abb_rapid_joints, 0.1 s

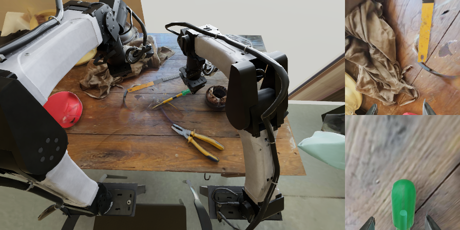R joints 21 138 115 -68 0 82, 431 -60 24, -1 0 -100, -87 -50 1, 50. L joints -9 109 94 -59 -10 61, 427 196 143, 30 14 -94, -87 -35 -33, 45. Camera 65 7 580, 39 1 -92, 2 -100 0
T_ROB_R: MoveAbsJ [21.2,137.9,114.9,-68.2,0.4,81.8], vmax, fine, tool0;
T_ROB_R: g_MoveTo 50.4;
T_ROB_L: MoveAbsJ [-8.9,109.1,94.1,-58.8,-10.1,60.8], vmax, fine, tool0;
T_ROB_L: g_MoveTo 45.4;

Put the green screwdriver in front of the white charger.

T_ROB_R: MoveAbsJ [21.2,138.2,113.3,-66.4,0.5,81.7], vmax, fine, tool0;
T_ROB_R: g_MoveTo 49.8;
T_ROB_L: g_MoveTo 46.4;
